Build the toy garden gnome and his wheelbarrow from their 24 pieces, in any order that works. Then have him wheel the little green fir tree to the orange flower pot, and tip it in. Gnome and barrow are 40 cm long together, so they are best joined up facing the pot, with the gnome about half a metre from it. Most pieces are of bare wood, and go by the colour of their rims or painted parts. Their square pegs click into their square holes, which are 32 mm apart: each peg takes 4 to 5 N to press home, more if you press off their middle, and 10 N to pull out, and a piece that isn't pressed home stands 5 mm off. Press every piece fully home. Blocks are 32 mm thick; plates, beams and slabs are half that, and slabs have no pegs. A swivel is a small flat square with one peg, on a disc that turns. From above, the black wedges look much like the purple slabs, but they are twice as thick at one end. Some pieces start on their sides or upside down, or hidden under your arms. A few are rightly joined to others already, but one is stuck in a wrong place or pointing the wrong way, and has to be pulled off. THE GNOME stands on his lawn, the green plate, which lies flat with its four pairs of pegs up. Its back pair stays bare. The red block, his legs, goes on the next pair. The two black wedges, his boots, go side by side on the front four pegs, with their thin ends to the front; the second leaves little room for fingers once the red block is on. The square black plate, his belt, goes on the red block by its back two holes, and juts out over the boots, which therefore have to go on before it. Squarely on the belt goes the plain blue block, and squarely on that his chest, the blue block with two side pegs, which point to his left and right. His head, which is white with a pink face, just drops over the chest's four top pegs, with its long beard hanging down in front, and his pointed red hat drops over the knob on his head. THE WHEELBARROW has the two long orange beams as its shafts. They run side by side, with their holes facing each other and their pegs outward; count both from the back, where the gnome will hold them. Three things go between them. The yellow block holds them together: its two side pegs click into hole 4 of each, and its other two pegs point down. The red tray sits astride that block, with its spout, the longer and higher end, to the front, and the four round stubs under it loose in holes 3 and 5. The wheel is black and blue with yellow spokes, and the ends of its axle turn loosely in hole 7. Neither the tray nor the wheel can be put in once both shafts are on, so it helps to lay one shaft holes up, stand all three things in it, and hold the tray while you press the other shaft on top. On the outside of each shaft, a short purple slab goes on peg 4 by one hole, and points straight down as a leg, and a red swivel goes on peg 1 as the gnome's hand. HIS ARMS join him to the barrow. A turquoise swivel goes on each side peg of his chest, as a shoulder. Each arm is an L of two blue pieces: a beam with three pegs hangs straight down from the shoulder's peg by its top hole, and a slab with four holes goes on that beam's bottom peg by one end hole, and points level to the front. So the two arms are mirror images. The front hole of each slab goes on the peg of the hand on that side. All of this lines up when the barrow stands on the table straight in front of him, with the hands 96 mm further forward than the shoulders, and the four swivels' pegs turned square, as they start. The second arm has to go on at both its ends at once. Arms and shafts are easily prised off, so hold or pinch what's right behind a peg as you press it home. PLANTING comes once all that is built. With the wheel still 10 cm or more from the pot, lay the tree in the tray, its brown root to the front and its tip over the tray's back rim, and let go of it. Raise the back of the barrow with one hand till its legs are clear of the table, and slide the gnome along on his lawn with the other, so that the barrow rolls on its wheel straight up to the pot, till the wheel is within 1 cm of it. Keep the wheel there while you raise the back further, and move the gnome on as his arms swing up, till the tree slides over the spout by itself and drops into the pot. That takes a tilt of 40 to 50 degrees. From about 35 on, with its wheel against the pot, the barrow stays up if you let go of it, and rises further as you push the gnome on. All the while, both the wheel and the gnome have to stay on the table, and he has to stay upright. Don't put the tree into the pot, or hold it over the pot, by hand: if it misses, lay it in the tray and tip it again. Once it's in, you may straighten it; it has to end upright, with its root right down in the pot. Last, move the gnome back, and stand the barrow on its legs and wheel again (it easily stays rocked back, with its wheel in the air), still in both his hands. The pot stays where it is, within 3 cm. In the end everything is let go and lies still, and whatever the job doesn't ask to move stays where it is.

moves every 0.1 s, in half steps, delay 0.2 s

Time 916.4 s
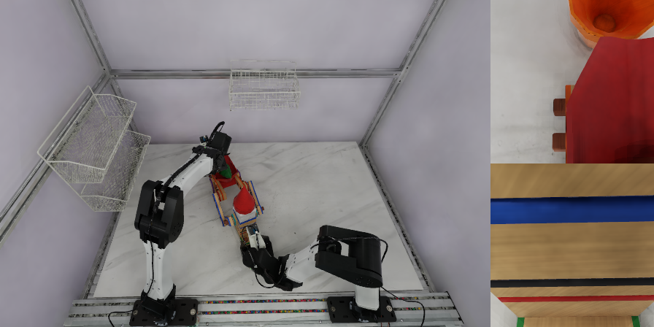C549 R511717345468551580592499538063 L471689409479581555593500536003

R488492518507504505490 L496502515
R488492518507504505490 L496502515
R488492518507504505490 L496502515
R488492518506504503490 L496502515
R488492518506504503490 L496502515
R488492518506504503490 L496502513
R488492518506504503490 L496502513
R490492517506504503490 L495502511
R492492515504504503490 L495502509
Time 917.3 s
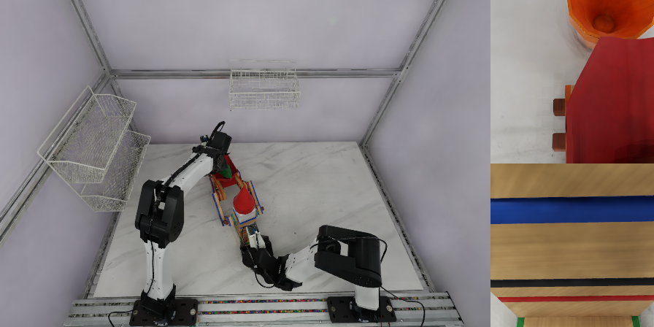C549 R511717345468551580592499538063 L471689409479581555594500535003

R494490515504502503490 L497502506
R494492515504502503490 L497502506
R494492513504502503490 L497502506
R494492513504502503490 L497502506
R494492513504504503490 L497502506
R494492513504504503490 L499502506
R494490513504504503490 L499502504
R496492513504502503490 L499502504
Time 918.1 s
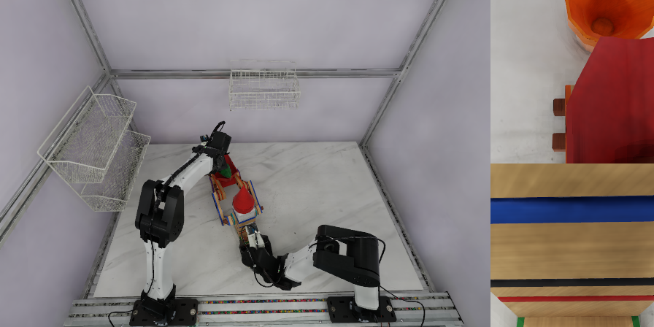C549 R510717346468550580593499538063 L471689410479580556594500534003

R495492511504502503490
R495492511504502503490
R495492511504502503490
R495492511504502503490
R492486515507504505490 L498502502500498498498
R490480519507506509490 L499500504496498497498
R489480522507506507490 L497498506491498495498
R489482522507504507490 L493496509487498494498
R487482522507504507490 L491494505483498492498
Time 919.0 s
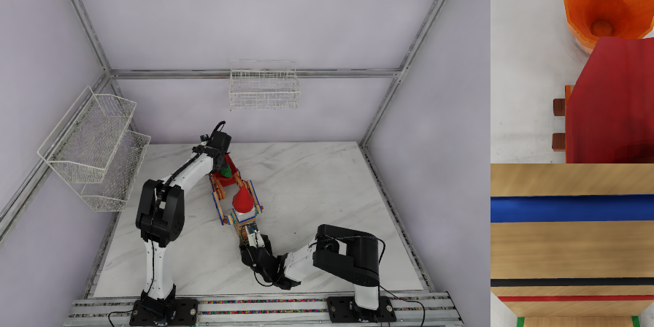C549 R510717347468551580593499538063 L471689411479580556594501534003

R486482520507504507490 L492494501481498490498
R485482522507504509490 L490494501481498490498
R485482522507504509490 L490496501481498490498
R483482524509504509490 L490496501481498490498
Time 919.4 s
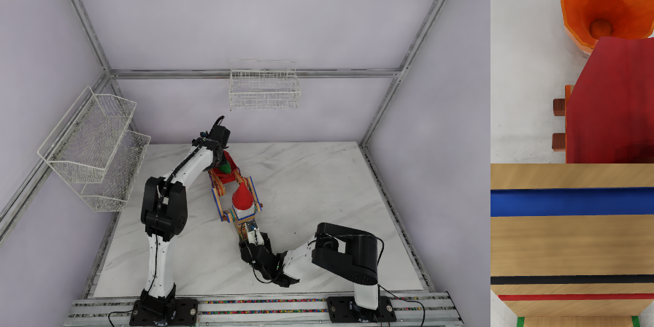C549 R510717349468551580593499537063 L471688413481585549594501534003

R483480526509504509490 L490496501481498490498
R481480529507502509490 L490496501481498490498
R481480529507502509490 L490496501481498490498
R481480529507502509490 L490496499483498490498
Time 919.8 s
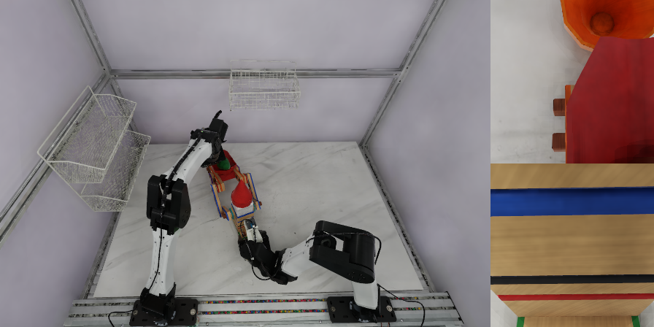C549 R509717351469550580593499537063 L470687415484589543594500534003

R481480529507504509490 L490498499485498492498
R481480525507504509490 L490498497487498494498
R484486518507502505490 L492498497491498495498
R488492514504502503490 L492498497494498497498
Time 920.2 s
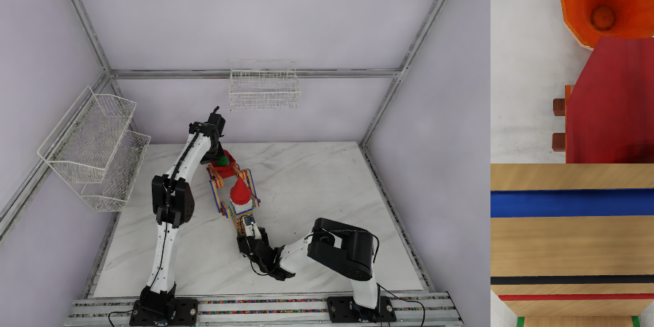C549 R508717354468550580593499537063 L470687416487592536594500534003

R491496511504500501490 L492498497
R491496511 L494498497
R493496509 L493498495
R493496507 L493498495
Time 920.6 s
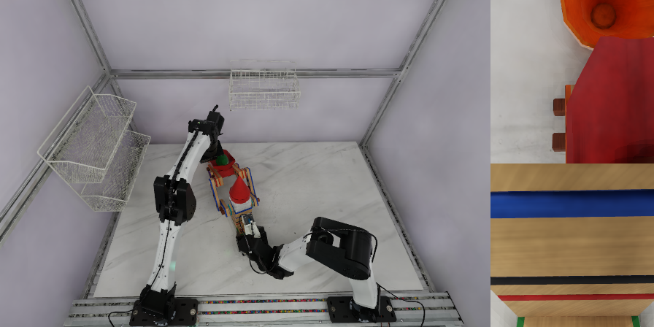C549 R507717355468550580593499537063 L469687417488593534594499534003

R493496507 L493498495
R493496507 L493498495
R493496507 L493498495
R493496507 L493498495
R493496507 L493498495
R495496507 L493498495
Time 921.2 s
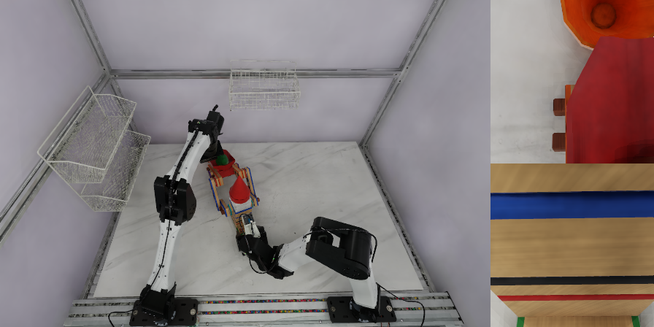C549 R507717355468550580593499537063 L469687417488593534594499534003

R495496505 L493498495
R497496504 L495498495
R497496504 L495498495
R497496504 L495498495
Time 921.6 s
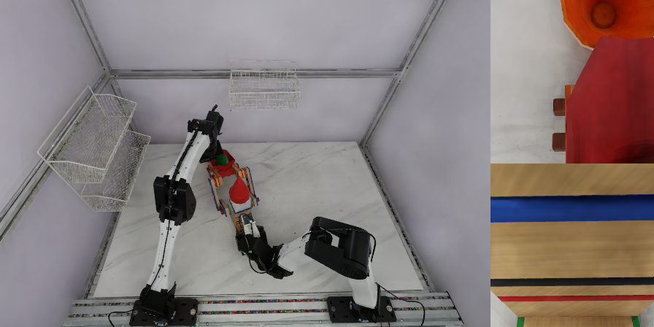C549 R507717355468550581593499537063 L469687417489594533594499534003

R497496504 L495498495
R497496504 L495498495
R497496504 L495498495
R496496502 L495498495
R496496502 L495498495
R496496502 L497498494
R498496502 L497498494
R498496502 L497498494
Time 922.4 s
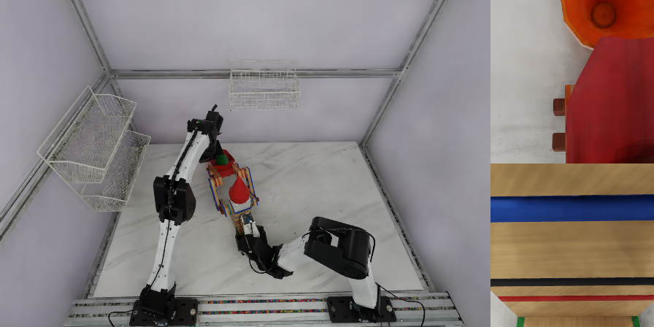C549 R506717355468549581593499537063 L469687417489594533594498534003

R498496502 L497498494
R498496502 L497498494
R498496502 L497498494
R498496502 L497498494
R498498502 L497498494498498500514
R498496502 L497498494498498500514
R498496502 L497498494498498500511
R498498502 L499500494
R498496502 L501500494
R498496502 L501500494
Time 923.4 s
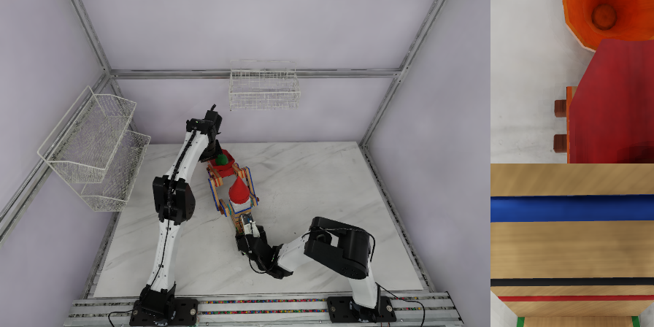C549 R506717355468549581593499537063 L469686417490594533594498534016

R498496502 L501502492
R498496502 L501502490
R498496502 L501502490
R498498502 L501502490
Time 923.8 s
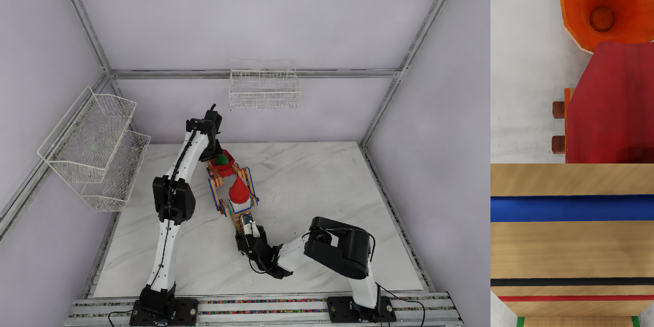C549 R506717355468549581593499537063 L469686418490594534594497534016

L506490487498500502500
L510478483501502504500
R498498502 L506454481505502505500
R498498502 L497432480511502507500
R498498502 L477410491522500513500
R498498502 L460390499534498516500
R498498502 L453380508543496519500
L452382516547496520500
R498496502 L460408519539494517500
R498496502 L474436513526496513500
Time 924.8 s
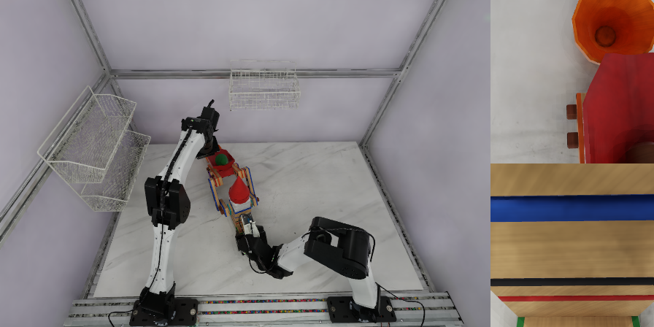C549 R506717355468549581593499537063 L465677417486589543594498533016

L487458506517496510500
R498498500 L492468497511498507500
R498498502 L493468491509498507500
R498496502 L493460491509498505500
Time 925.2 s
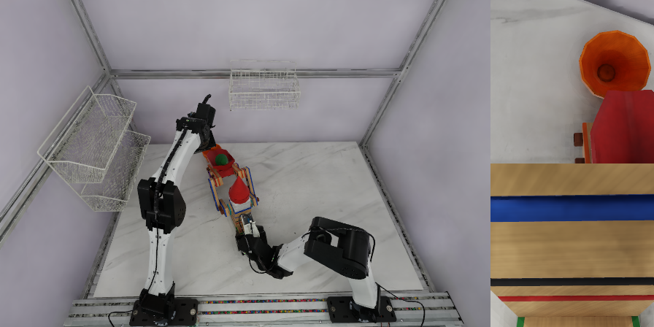C549 R506717355468549581593499537063 L462671420482583553594499534016

L495458491509498505500
L495458489509498505500
R498496502 L495458489509496505500
L495458489509496505500
L495458489509496505500
L495458489508498503500
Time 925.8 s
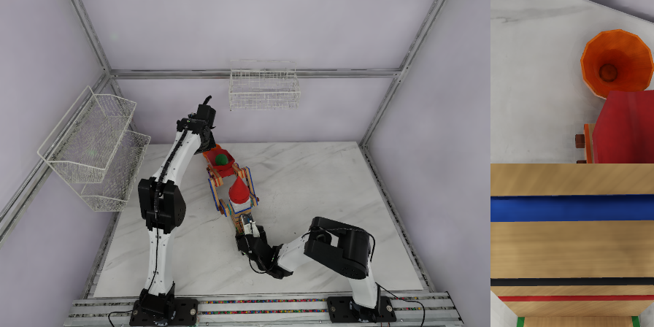C549 R506717355468549581593499537063 L462672420482583552594499534016

L495458489508498503500
L496458488508498503500
L495458489508498503500
L496460488508498503500
L496458488508498503500
L496458488508498503500
L496460488508498503500
L496458488508498503500
L495460489508498503500
L496460488508498503500
L495460489508498503500
L495460489508498503500
L496460488508498503500
R496498502 L496460488508498503500
R497496506 L495460489508498503500
R495496511 L495460489508498503500
R494496513 L495460489508498503500
R492496515 L494460487506498503500
